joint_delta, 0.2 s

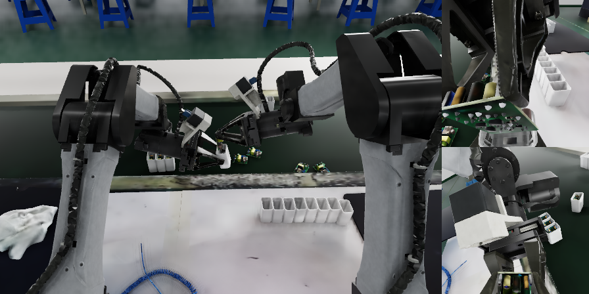R joints 6 120 74 -9 -70 -30, 422 0 161, 10 96 -27, 90 -20 -39, 29. L joints -4 143 100 -62 77 105, 411 6 100, -12 -97 -21, -99 13 1, 35. Camera -109 11 573, 76 -1 -65, -2 -100 -1

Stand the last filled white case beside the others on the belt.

R498502498502503497494 L500500500500500500494
